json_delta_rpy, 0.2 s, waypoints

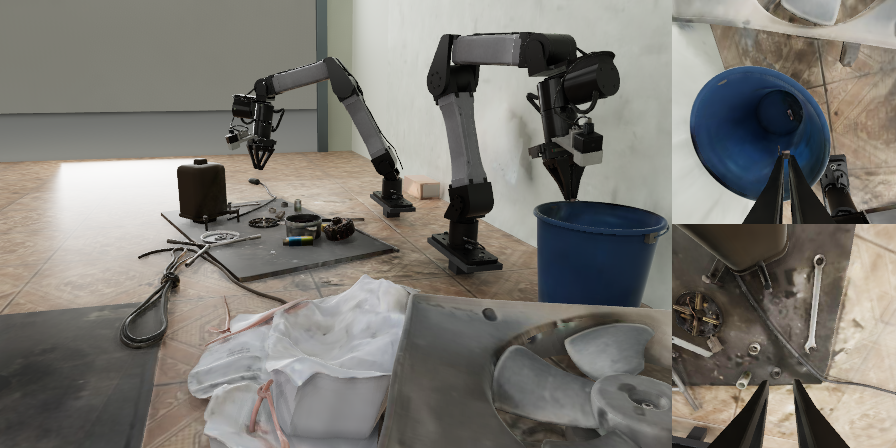R 399 -412 144, 16 5 -99, 32 -95 0, 28. L -74 489 221, -10 27 -96, 96 -21 -16, 7. Camera 506 1255 410, -20 -94 -27, -98 21 0

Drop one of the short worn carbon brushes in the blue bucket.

{"right": {"position": {"x": -0.1, "y": 0.0, "z": 0.1}, "grip": 0.31}, "left": {"position": {"x": -10.9, "y": 11.2, "z": 15.5}, "rotation": {"roll": 3.5, "pitch": 1.2, "yaw": -0.5}, "grip": 0.03}}
